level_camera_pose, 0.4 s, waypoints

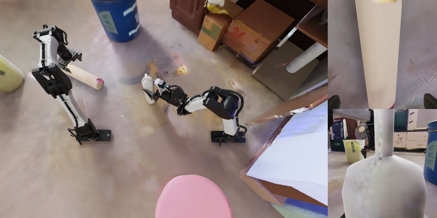R -86 766 414, -87 -16 46, 47 0 89, 58. L -540 826 577, -3 100 1, 46 1 89, 94. Camera 974, 0 94 34, 100 0 0
R478692354413484546547500589058 L365707394497600501546501589094

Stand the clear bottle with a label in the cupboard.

R478684354413482546547500589018
